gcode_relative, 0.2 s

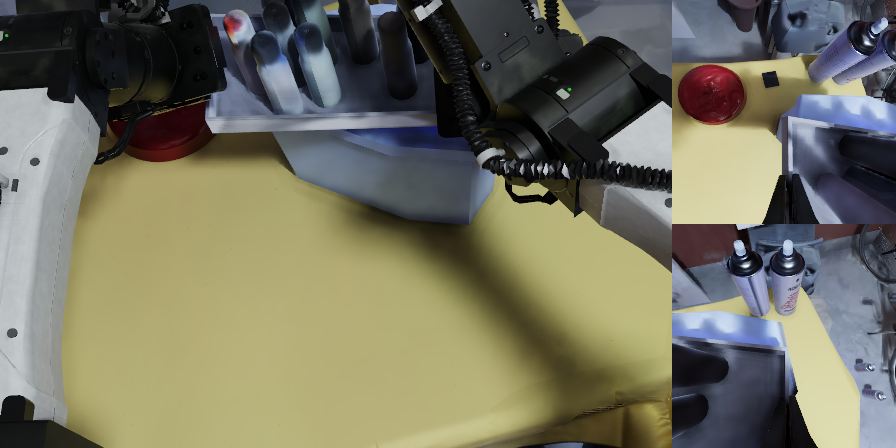R 389 -130 240, 68 -15 -72, -19 -98 2, 3. L 459 102 238, 48 -32 -81, -15 -95 28, 5. Camera -7 0 860, 43 3 -90, -19 -97 -13

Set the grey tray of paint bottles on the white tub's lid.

T1 G91 G1 X5.2 Y-5.2 Z-4.1 A0.1 B0.1 C-2.2 S0.0
T2 G91 G1 X18.1 Y-10.6 Z1.3 A-0.2 B-1.3 C-2.7 S0.0
